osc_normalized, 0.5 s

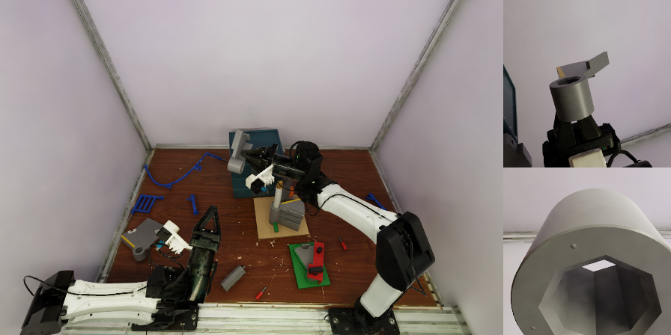R 384 63 344, 32 95 3, 1 -3 100, 6. L 187 142 330, 96 -14 23, -26 -18 95, 63. Camera -110 35 874, 64 1 -77, 2 -100 0

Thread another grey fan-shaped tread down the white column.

[-0.168, 0.118, -0.023, 0.040, -0.303, 0.130, 1.00, 0.000, 0.000, 0.000, 0.000, 0.000, 0.000, -0.29]
